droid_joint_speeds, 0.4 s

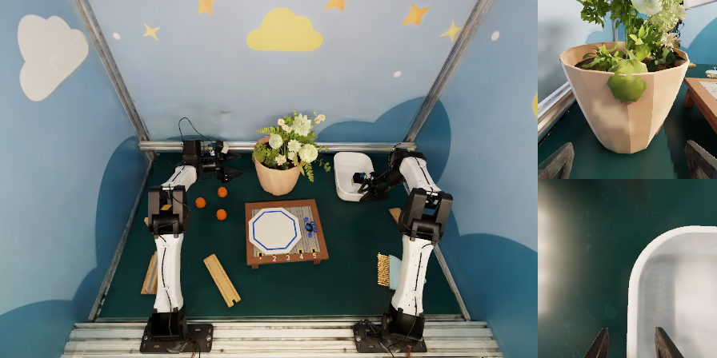R joints -13 142 128 -77 -31 -101, 483 -329 62, 8 50 -86, 100 -5 7, 41. L joints 3 148 119 -8 82 35, 572 162 141, 16 -98 -9, -99 -16 2, 92. Camera -125 58 890, 64 -1 -77, 0 -100 2

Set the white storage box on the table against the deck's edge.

[0.01, 0.00, -0.08, 0.09, 0.00, 0.00, 0.56, 0.00, 0.00, 0.00, 0.00, 0.00, 0.00, 0.00]
